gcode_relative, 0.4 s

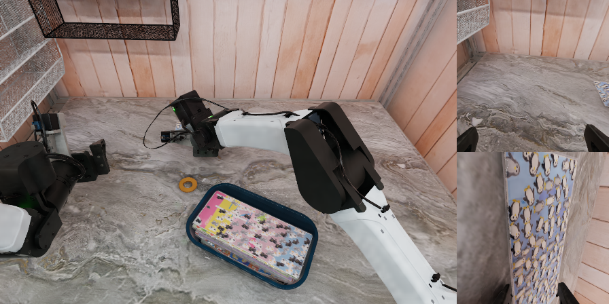R 530 49 26, 76 -1 -66, 66 1 76, 39. L 384 320 126, 98 8 -19, 9 -99 6, 91. Camera -48 25 534, 71 -5 -70, -3 -100 4

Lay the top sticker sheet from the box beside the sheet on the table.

T1 G91 G1 X-58.9 Y-9.2 Z62.8 A0.2 B3.3 C-2.7 S40.4
